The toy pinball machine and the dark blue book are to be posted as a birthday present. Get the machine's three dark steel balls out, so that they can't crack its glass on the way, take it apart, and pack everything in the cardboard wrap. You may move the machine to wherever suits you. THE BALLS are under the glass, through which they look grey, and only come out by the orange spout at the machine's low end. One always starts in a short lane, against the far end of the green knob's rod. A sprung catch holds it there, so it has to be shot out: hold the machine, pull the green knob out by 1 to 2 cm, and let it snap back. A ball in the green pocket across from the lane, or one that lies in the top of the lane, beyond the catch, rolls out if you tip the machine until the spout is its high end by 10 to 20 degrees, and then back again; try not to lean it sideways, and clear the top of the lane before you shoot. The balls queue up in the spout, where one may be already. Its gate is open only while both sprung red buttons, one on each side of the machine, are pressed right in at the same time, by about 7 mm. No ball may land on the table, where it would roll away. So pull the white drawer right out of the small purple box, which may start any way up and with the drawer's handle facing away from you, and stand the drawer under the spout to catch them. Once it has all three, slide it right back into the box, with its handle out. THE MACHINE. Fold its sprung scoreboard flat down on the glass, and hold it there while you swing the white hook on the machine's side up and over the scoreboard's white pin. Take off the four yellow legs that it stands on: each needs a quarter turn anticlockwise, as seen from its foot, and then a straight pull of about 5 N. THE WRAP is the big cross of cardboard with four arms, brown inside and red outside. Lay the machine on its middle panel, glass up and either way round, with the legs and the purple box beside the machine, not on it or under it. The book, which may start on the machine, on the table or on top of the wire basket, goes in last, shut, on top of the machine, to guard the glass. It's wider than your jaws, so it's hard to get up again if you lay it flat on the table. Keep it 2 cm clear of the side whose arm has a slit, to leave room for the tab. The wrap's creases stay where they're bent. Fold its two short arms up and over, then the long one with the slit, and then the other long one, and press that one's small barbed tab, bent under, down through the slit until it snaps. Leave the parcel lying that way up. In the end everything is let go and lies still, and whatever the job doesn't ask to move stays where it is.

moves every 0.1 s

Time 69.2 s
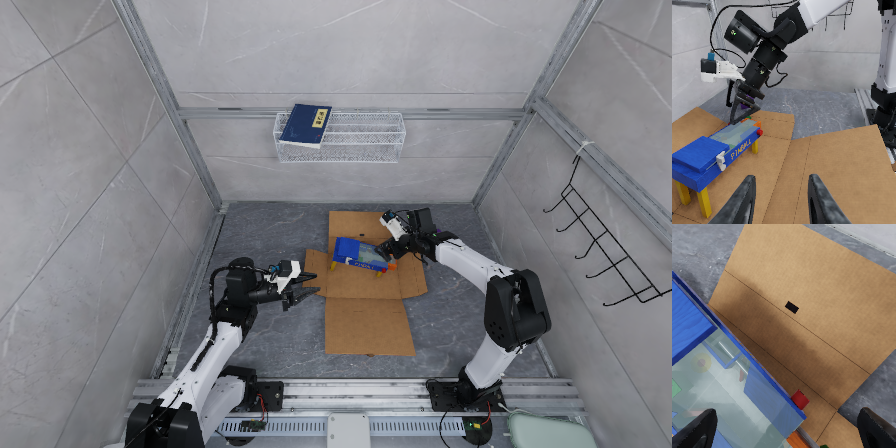C551 R542695389457574553580503560092 L487665333597510522521502402035

R516458521515523506500 L502499489495507497500
R519459521515526506500 L502502497496504499500
R520459521516528506500 L501503500497502499500
R520458521516528506500 L501503501497502500500
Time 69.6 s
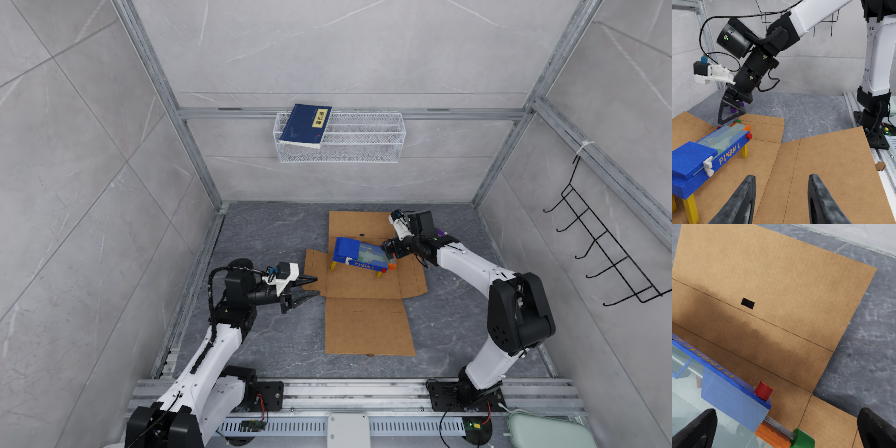C551 R548696391472574561591500542092 L487664331598509518518500402035

R520458521516528505500 L500503501497501500500
R520459521517529505500 L500503502497501500500
R521460520517529505500 L500504502497501500500
R521463519517529506500 L501504502497501500500
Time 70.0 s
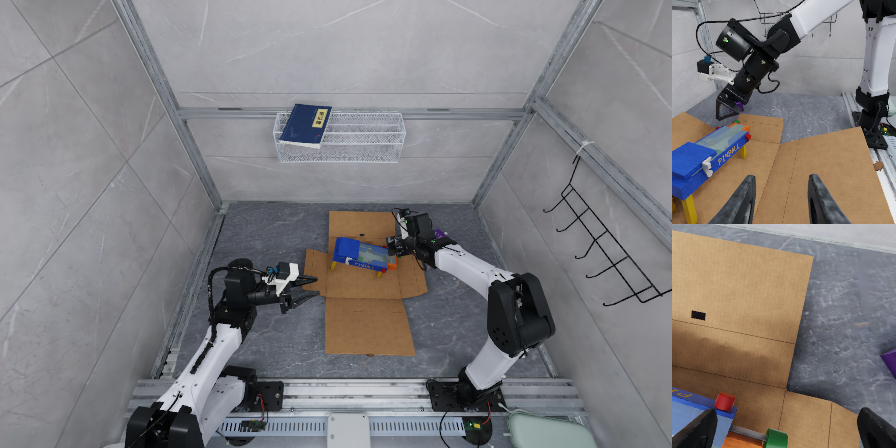C551 R556696393491573567598496518092 L487664331598509517517500401035

R523465519516529506500 L501504502497501500500
R523468519516530505500 L501504503497500500500
R522473519515530505500 L501504503497500500500
R521478519514530504500 L501504503497500500500
